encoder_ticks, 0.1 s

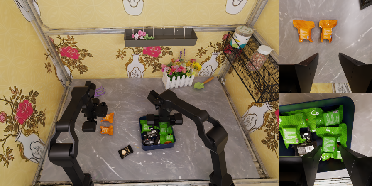R joints 36 119 100 -75 0 38, 305 -82 78, -7 -5 -100, -3 -100 5, 41. L joints -2 102 87 -75 0 88, 324 295 125, 0 0 -100, -100 0 0, 44. Camera -116 53 898, 63 -1 -78, -3 -100 -1
2458,3406,3182,1189,2048,2480,41,2025,3206,3035,1192,2046,3046,44

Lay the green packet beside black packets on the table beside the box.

2458,3429,3156,1218,2046,2480,41,2025,3206,3035,1192,2046,3046,44
